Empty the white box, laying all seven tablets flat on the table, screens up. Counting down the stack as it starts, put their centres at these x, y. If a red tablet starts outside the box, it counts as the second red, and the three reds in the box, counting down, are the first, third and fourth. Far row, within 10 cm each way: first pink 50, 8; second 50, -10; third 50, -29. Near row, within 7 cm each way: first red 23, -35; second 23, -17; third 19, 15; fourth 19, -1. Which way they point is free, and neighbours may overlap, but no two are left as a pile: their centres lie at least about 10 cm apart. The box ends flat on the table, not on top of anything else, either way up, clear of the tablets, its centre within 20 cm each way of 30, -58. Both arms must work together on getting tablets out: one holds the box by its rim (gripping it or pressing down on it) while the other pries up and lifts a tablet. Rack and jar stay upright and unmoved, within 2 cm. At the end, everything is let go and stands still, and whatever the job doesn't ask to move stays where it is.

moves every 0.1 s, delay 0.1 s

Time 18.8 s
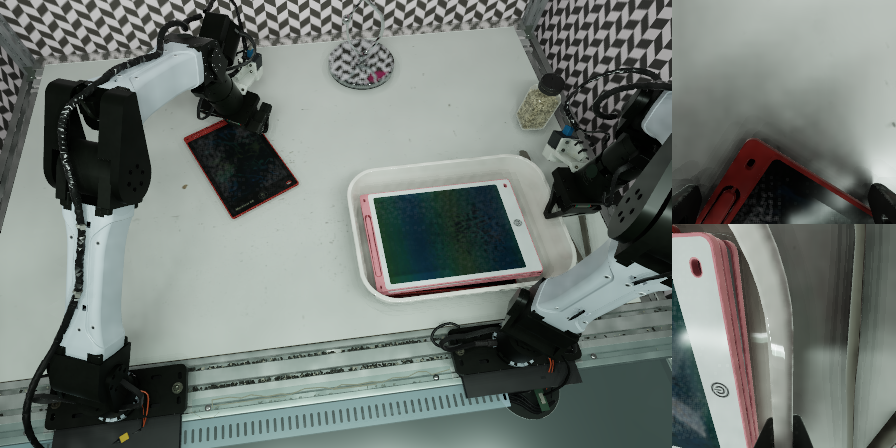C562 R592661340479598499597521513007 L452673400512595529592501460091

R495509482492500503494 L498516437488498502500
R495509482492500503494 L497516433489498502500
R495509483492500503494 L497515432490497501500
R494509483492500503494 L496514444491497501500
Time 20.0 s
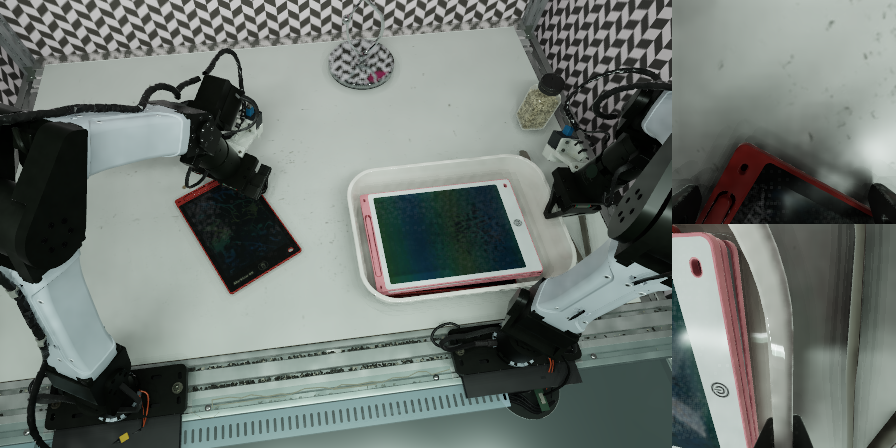C562 R592661340479598500597521513007 L455673363511596527591501458091

R495509483492500502494 L492510454492496501500
R494509483492500503494 L492510457491496502500
R495509482492500503494 L492510461492496502500
R495509482492500503494 L492510464492497502500
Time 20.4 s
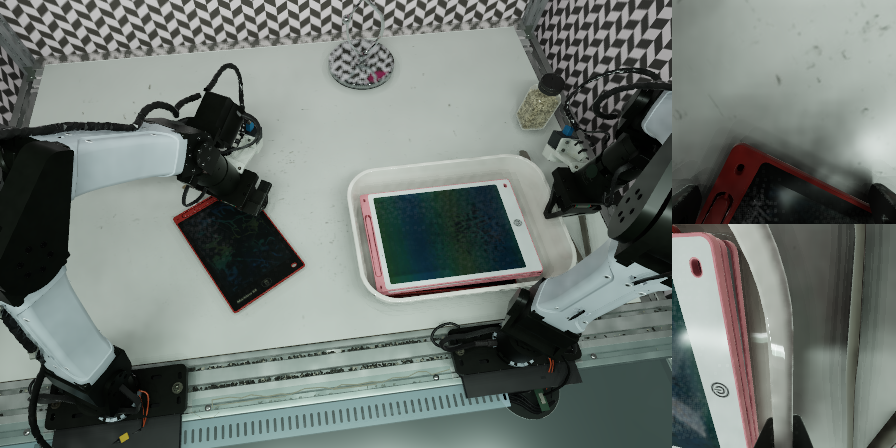C562 R592661340479598500597521513007 L455673356511596527591501459091

R495509483492500502494 L494501481497496500500
R494509483492500503494 L497492500501496499500
R495509482492500503494 L496492500501496499500
R495509482492500503494 L496493500501496499500
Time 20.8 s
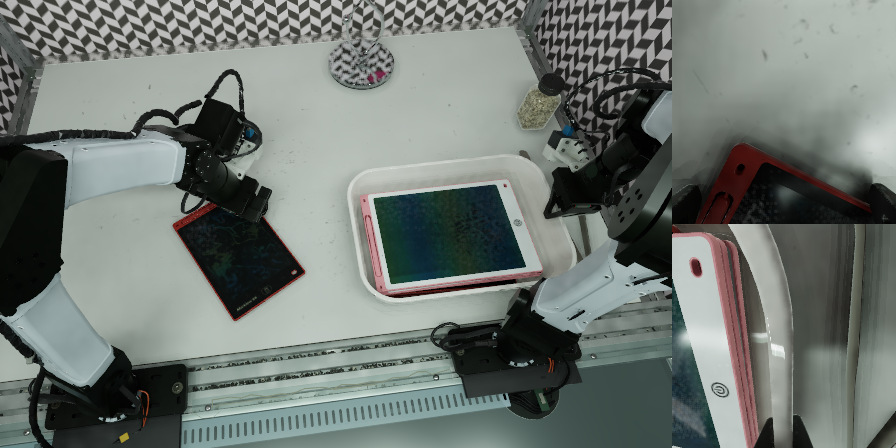C562 R592661340479598500597521513007 L456673353511596526591501459091

R495509482492500502494 L496493500501496499500
R494509483492500502494 L497493500501496499500
R495509482492500503494 L497493500501497499500
R495509483492500503494 L497493500501497499500
R495509483492500502494 L497493500501497499500
R495509483492500502494 L497493500501497499500
R495509482492500503494 L497493500501497499500
R495509482492500503494 L497493500501497499500
R495509482492500503494 L497493500501497499500
R494509483492500503494 L497493500501497499500
R494509483492500503494 L498493500501497499500
R495509483492500502494 L499494500
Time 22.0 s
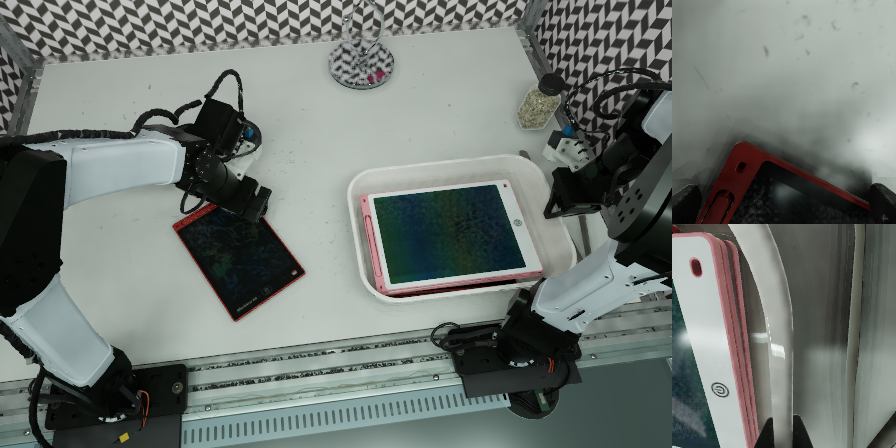C562 R592661340478598500597521513007 L455673353511596526592500460091

R495509482492500502494 L499495501
R495509482492500502494 L499497501
R495509482492500502494 L499498501
R495509482492500503494 L500498502
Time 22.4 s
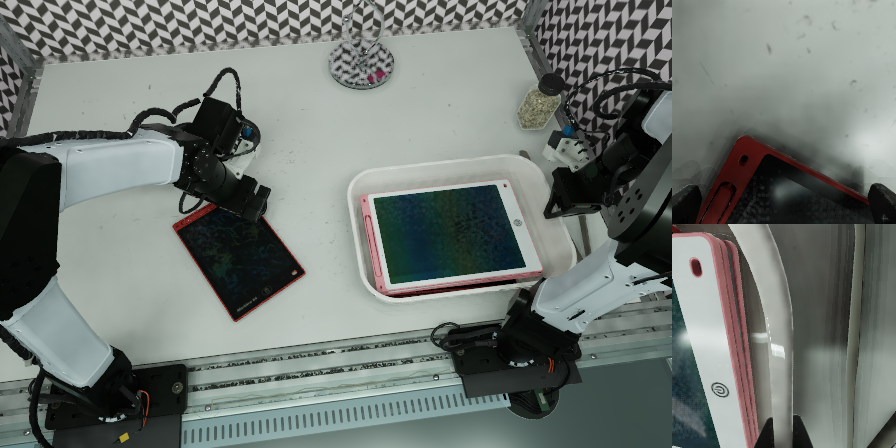C562 R592661340478598500597521513007 L455672352511596526592500461091

R495509482492500503494 L500498502
R495509483492500502494 L500498502
R495509483492500502494 L500498502
R495509482492500502494 L500498502
R495509482492500502494 L500498502
R495509482492500502494 L500498502
R495509483492500502494 L499499502
R495509483492500503494
R495509483492500502494
